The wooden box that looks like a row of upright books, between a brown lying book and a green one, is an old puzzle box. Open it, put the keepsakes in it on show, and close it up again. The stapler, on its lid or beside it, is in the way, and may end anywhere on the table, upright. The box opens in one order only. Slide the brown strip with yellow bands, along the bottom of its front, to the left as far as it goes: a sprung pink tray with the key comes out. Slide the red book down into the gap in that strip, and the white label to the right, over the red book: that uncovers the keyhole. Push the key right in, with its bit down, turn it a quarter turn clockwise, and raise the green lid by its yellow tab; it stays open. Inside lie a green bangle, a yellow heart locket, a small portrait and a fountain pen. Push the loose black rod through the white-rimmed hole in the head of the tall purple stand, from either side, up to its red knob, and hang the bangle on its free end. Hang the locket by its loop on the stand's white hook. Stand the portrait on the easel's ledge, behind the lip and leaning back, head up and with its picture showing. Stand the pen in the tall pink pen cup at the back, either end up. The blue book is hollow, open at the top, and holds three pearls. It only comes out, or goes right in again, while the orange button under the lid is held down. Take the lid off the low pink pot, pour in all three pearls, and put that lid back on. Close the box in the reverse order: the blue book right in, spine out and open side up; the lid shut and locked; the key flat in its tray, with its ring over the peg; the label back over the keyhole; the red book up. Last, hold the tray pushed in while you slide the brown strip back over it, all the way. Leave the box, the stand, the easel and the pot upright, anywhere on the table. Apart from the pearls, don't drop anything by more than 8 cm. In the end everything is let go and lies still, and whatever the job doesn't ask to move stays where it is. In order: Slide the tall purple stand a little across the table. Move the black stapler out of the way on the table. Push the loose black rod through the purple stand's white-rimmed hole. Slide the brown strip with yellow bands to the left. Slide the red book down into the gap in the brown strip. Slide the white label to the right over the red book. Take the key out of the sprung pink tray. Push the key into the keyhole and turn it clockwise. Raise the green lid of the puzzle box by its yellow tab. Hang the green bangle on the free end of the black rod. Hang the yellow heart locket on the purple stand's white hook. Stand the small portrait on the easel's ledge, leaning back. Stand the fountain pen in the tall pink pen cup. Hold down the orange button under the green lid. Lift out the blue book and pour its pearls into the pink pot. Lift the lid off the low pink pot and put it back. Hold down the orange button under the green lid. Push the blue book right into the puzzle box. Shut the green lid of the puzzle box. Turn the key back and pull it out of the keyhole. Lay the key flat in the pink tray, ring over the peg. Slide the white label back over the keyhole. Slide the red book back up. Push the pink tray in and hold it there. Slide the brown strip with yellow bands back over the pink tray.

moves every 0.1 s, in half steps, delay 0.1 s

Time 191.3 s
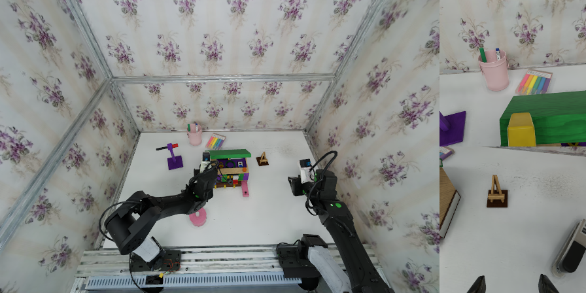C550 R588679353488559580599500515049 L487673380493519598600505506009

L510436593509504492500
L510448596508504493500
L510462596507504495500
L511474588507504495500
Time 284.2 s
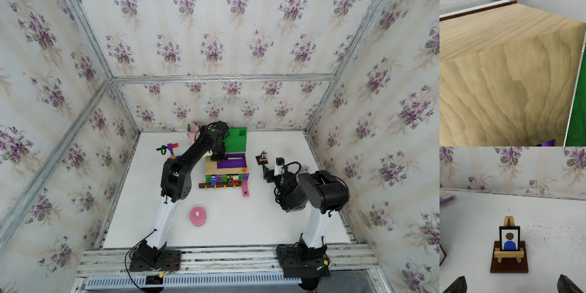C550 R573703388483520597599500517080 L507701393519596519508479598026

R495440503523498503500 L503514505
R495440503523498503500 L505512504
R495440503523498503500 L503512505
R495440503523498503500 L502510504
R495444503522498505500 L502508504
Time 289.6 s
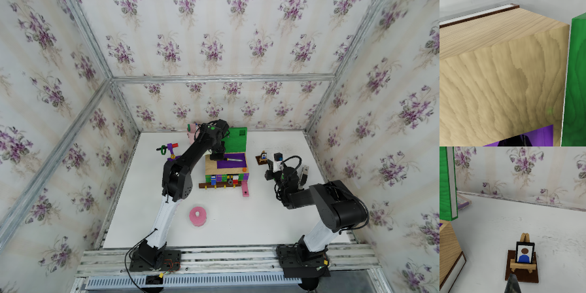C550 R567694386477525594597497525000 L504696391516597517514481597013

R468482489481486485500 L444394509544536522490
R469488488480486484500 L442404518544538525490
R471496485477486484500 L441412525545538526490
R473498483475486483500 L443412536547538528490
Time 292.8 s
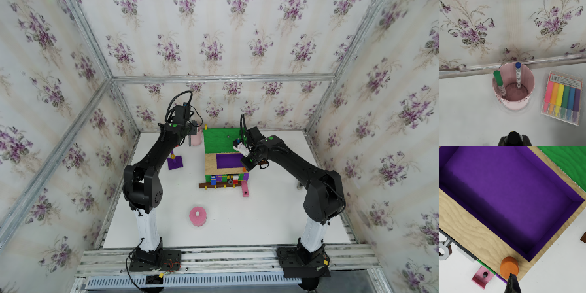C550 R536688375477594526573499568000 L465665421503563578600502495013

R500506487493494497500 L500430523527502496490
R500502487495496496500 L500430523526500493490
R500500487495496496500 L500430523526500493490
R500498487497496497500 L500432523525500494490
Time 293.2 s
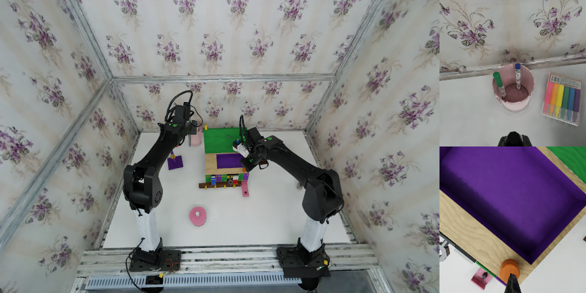C550 R536689375478594525573499569000 L465665421503563578600503494013

R500498487497496497500 L500432523525500494490
R500498487497496497500 L500432523525500494490
R500498487497496497500 L500432523526500493490
R500498487497496497500 L500432523525500494490
R500498487497496497500 L499434520525500494490
R502498491 L498438519522500495490
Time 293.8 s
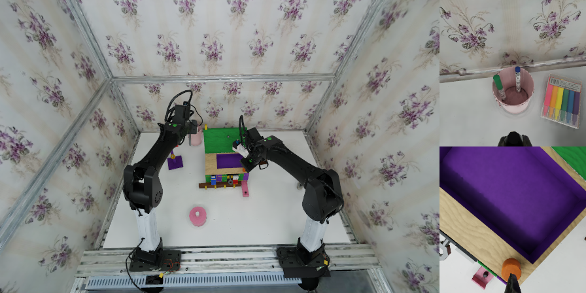C550 R536689374478595524572499569000 L465663422503561579600502494013

R502496494 L499440517522500495490
R501496498 L497442516519500495490
R500494500 L497442516519500495490
R500494500 L499444514519500495490
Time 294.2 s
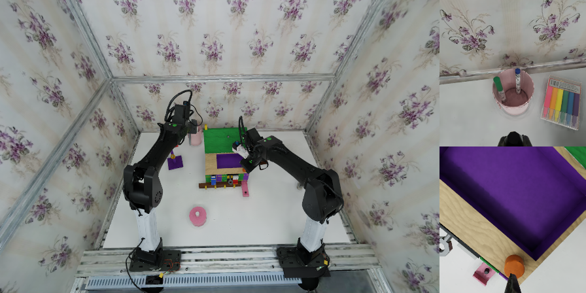C550 R536689373479595523572499570000 L465663422503560580600502494013

R500494500 L499448514519500495490
R499494502 L499450514519500495490
R499494502 L499450514519500495490
R499494502 L500450513518500497490
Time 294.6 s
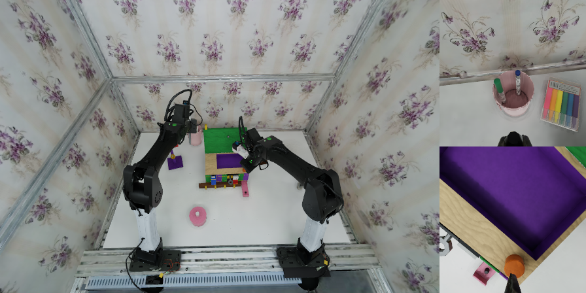C550 R536689373479595523572499570000 L465662423503560580600502494013

R499494502 L500450513518500497490
R499494502 L498450512518500497490
R499494502 L498452512517500495490
R499494502 L500450513517500495490
R499494502 L500450513518500497490
R500496500 L498450512518500497490
L498452512517500495490
L500452513517500495490
L499448517522500495490
L498446524527500496490
L500438538539500496490
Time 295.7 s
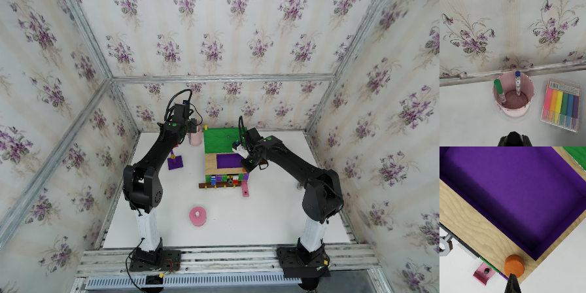C550 R536689373479595523571499570000 L465661423504559581600502494013

L499436548548500495490
L499432556556500494490
L498418563565500493490
L497410567569500494490
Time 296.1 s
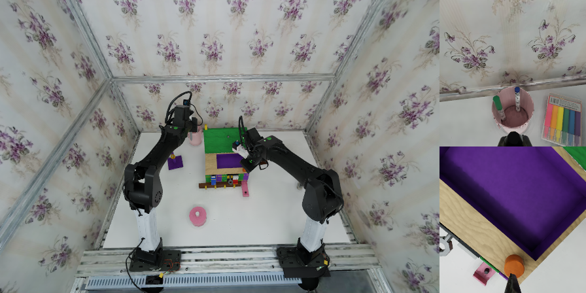C550 R536689373479595523571499570000 L466660429505546589600502494013

L499408568570500493490
L498416563569500494490
L498422557569500494490
L496440540556500494490
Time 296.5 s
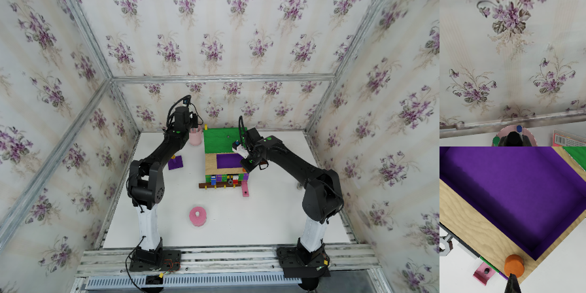C550 R536689373478595523571499570000 L466657439505524597600502494013

L496454525545500495490
L495466509534500496490
L495472503528500497490
L496480502525500497490
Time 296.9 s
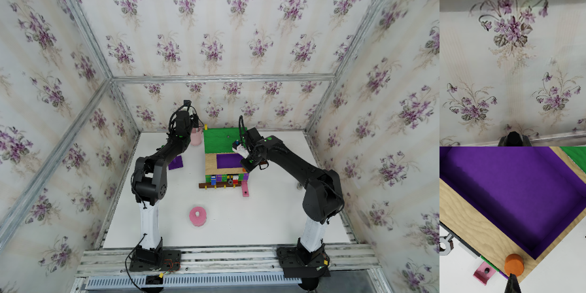C550 R536688373478595523571499570000 L466659442505514599600502494013

L496488502523500498490
L494496501521500496490
L494496501518500497490
L494500498521500496490
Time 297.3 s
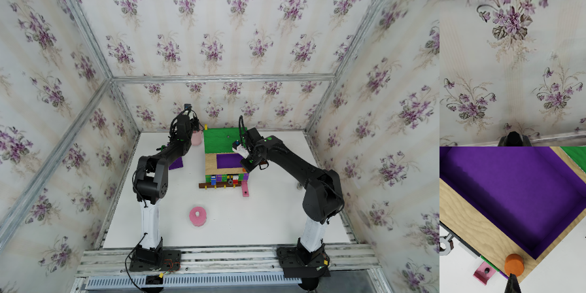C550 R536689373478595523571499570000 L466666442505513599600502495013

L495502496521500496490
L494508495524500496490
L494510495524500496490
L495506493525500494490
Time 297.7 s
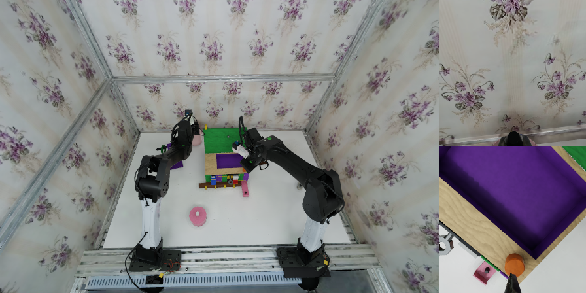C550 R536689373478595523571499570000 L466676441505512599600502495013

L495498493525500494490
L495482493527500496490
L494474495527500496490
L494470495525500494490
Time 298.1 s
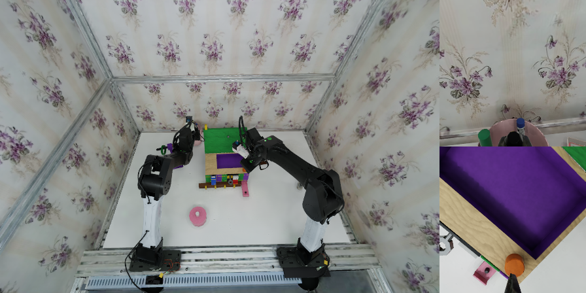C550 R536689373478595523571499570000 L466681441505509599600501495013

L494472495524500496490
L495474493521500496490
L494476495518500497490
L494476495518500497490
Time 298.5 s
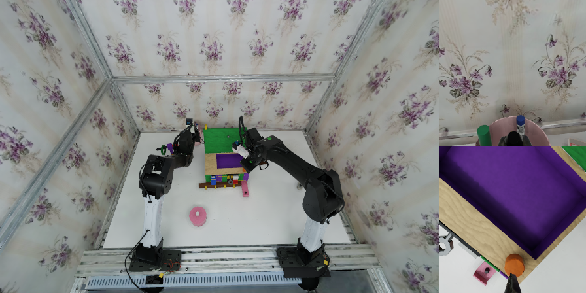C550 R536689373478595523571499570000 L466683440505507600600501495013

L497478495518502497490
L495476493518500497490
L495472496518500497490
L495466496517500498490
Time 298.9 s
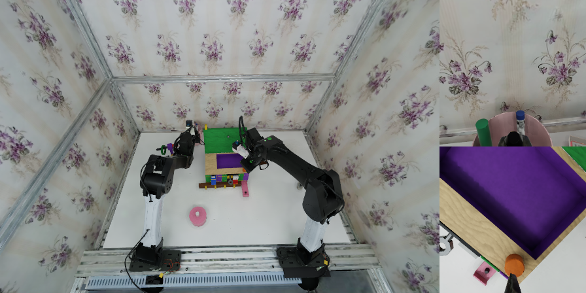C550 R536689373478595523571499570000 L466685440505506600600501495013

L495462496517500498490
L495460496517500498490
L495460496515502497490
L495462496515500497490
L495462496515500497490
L495462496515500497490
L495462496515500497490
L495462496515500497490
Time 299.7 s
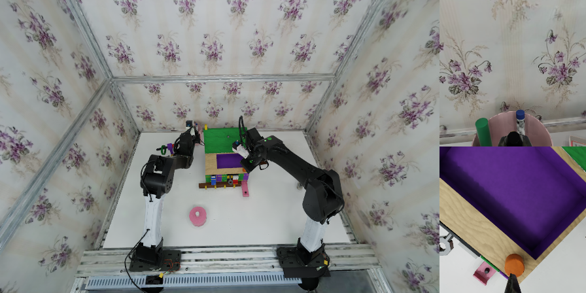C550 R536689373478595523571499570000 L466685440505505600600501495013

L495464496515500497490
L497468497513502497490
L498474499510502498490
L500480497506502499490
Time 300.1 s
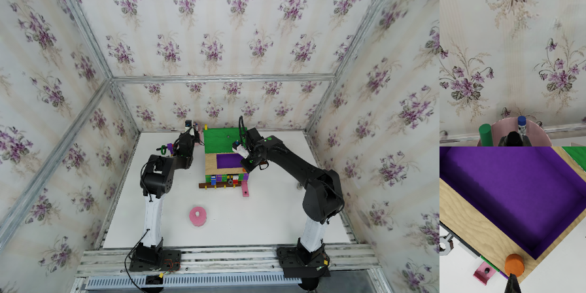C550 R536689373478595523571499570000 L465683440505501600600500495013

L501484498
L501486498
L501484498
L501484498
L501484498
L501484498
L501484498
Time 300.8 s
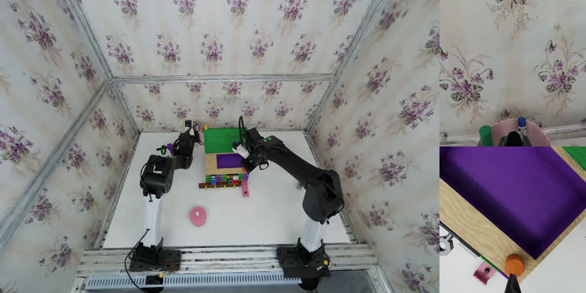C550 R536689373478595523571499570000 L465682440506500600600500494013

L498486499
L498486499
L498488499
L498488499
L498488499
L498488499
L500488500
L500488500
L500488500
L500492500
L500494500
L500502500500500500490
L500512500
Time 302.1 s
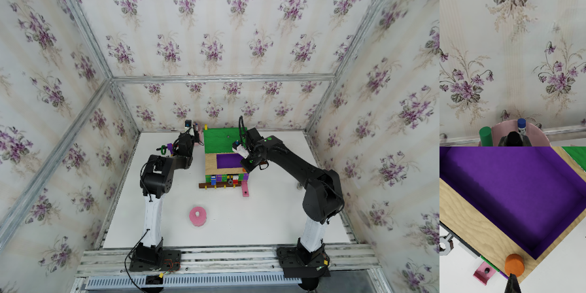C550 R536689373478595523571499570000 L465682440506500600600500494013

L500520500497500500490
L500526500494500501490
L500530500494500501490
L500536500492500501490
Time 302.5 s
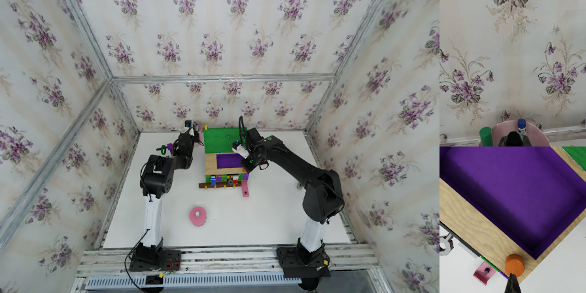C550 R536689373478595523571499570000 L465682440506499600600500494013

L500540500492500501490
L500542500492500501490
L502544501492500501490
L502544501492500501490
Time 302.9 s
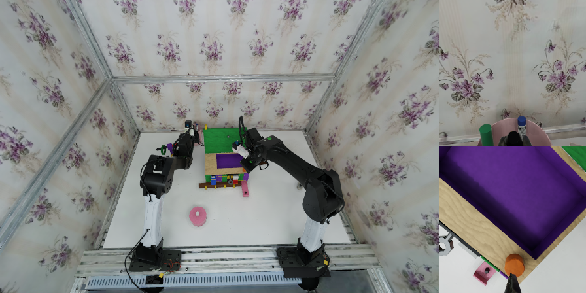C550 R536689373478595523571499570000 L465683440506500600600500494013

L500544503492500501490
L500544503492500501490
L500544503492500501490
L500542503492500501490
L500544503492500501490
L502540501492500501490
L502534501494500501490
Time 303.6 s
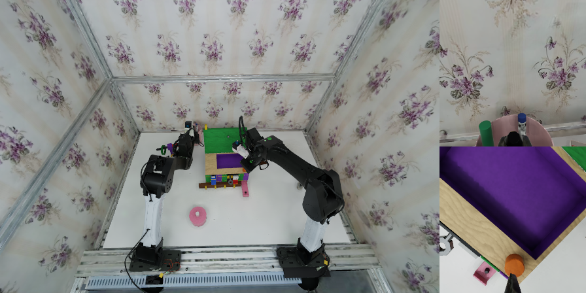C550 R536689373478595523571499570000 L465684440506501600600500494013

L502532501494500501490
L502532501494500501490
L502532501494500501490
L502532501494500501490
L502532501494500501490
L502528501494500501490
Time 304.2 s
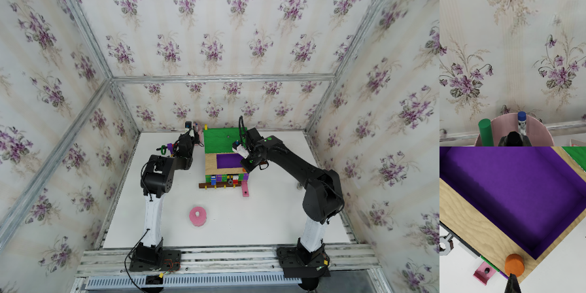C550 R536689373478595523571499570000 L465686440506502600600500494013

L500516500
L500504500
hold
hold
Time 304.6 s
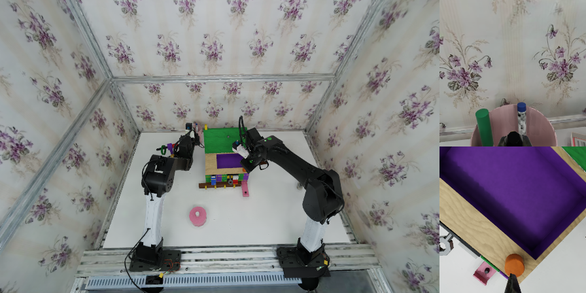C550 R536689373478595523571499570000 L465688440506503600600501494013

L500500500500500500514
L500500500500500500511
L500500500500500500509
hold
hold
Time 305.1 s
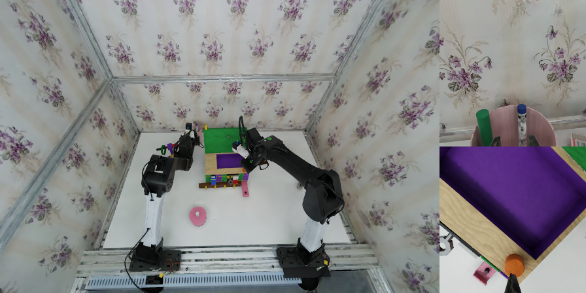C550 R536689373478595523571499570000 L465688440506503600600501494024

hold
hold
hold
hold
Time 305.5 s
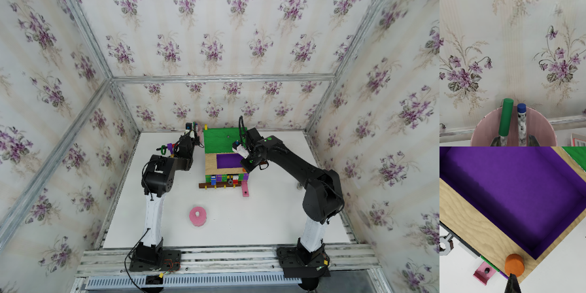C550 R536689373478595523571499570000 L465688440506503600600501494024

hold
hold
hold
hold
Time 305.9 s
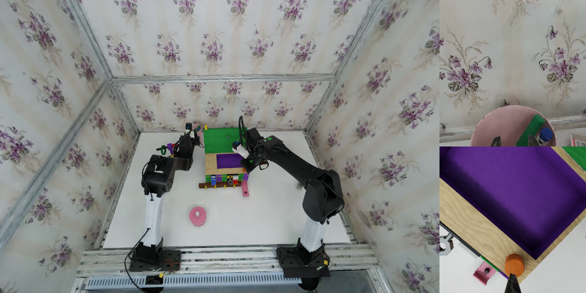C550 R536689373478595523571499570000 L465688440506503600600501494024

hold
hold
hold
L500496500
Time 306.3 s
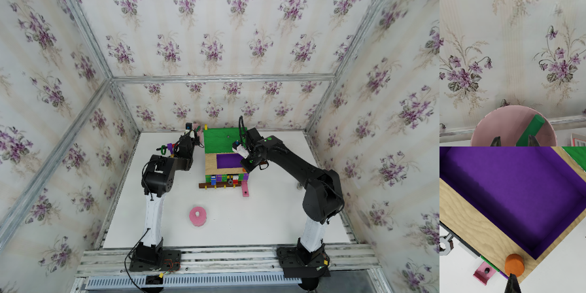C550 R536689373478595523571499570000 L465688440506503600600501494024

L500490500
L501474498503500500500
L500456497507500498500
L499434460506500499500
L496412425503500500500
L503402404501498498500
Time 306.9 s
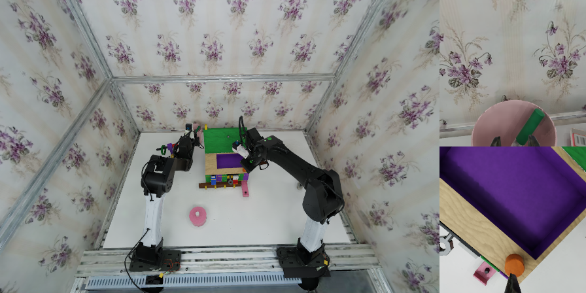C550 R536689373478595523571499570000 L464690435506508599600501494024

L512390409507498498500
L517408416504496498500
L531448414496496499500
L534472414491494498500
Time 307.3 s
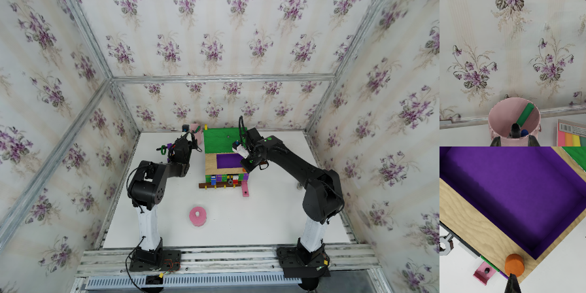C550 R536689373478595523571499570000 L466677421506507600600502494024

L535478412490494497500
L522476438494492498500
L518472440495492496500
L518474433493490497500
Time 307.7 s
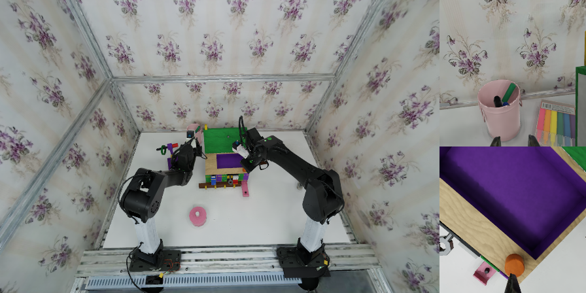C550 R536689373478595523571499570000 L472677408506514599600502494024

L525480415490490497500
L522474435495492496500
L517476437495490496500
L514484432493488497500
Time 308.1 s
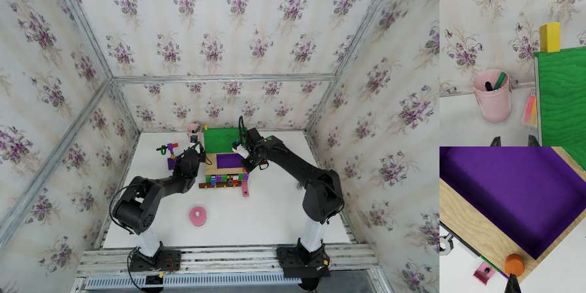C550 R536689373478595523571499570000 L477676399506517598600502494024

L519488415488488498500
L516482433493490497500
L513484433493490497500
L511494429491488498500
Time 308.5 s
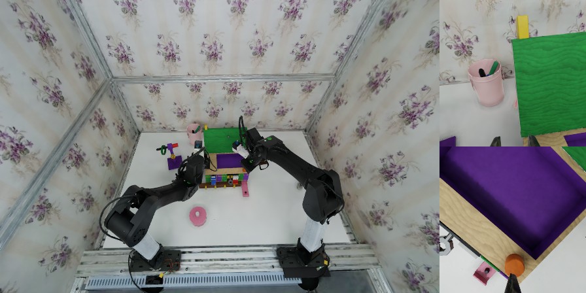C550 R536689373478595523571499570000 L482675387504523597600501495024

L515502414487488500500
L513494433491490498500
L505504437491488498500
L504518434490486500500
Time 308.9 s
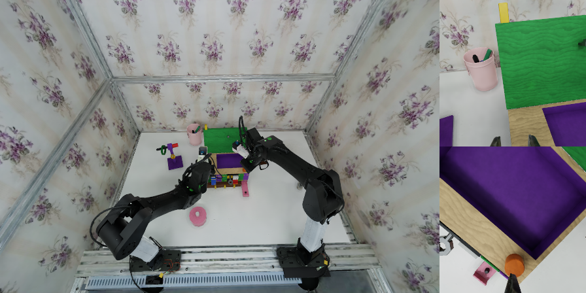C550 R536689373478595523571499570000 L487677377503529596600501496024

L509530422489486501500
L506516438493488499500
L498522445494486498500
L496532448495486496500
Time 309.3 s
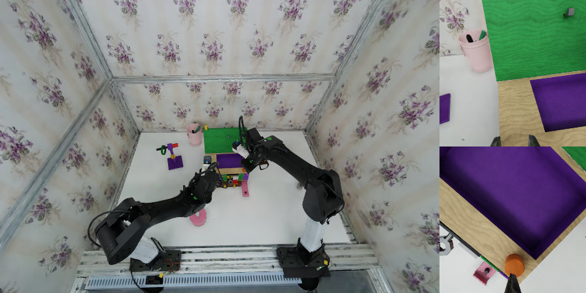C550 R536689373478595523571499570000 L491683368502534594600502497024

L501544439494486498500
L501532452497490497500
L500536456498488499500
L499550453497488500500
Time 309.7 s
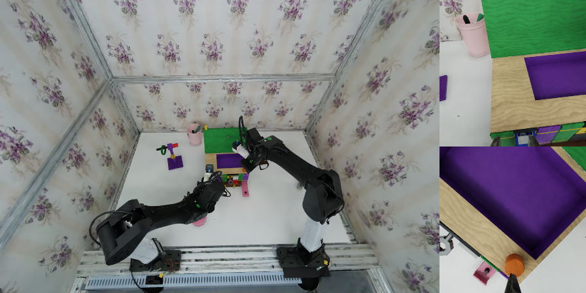C550 R536689373478595523571499570000 L493688361502537593600500498024

L503564446495488503500
L501546457496490502500
L495540471497488500500
L495536481500486500500
